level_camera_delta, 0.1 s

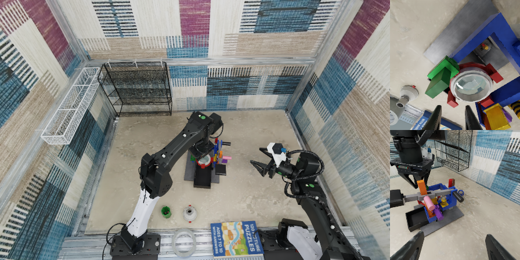R 250 691 399, -74 21 63, 65 1 76, 73. L 10 753 431, -4 100 0, 79 3 62, 27. Camera 915, -2 79 62, 100 2 0

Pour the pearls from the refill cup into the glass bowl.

R500500500500500500499 L501496500500500499501
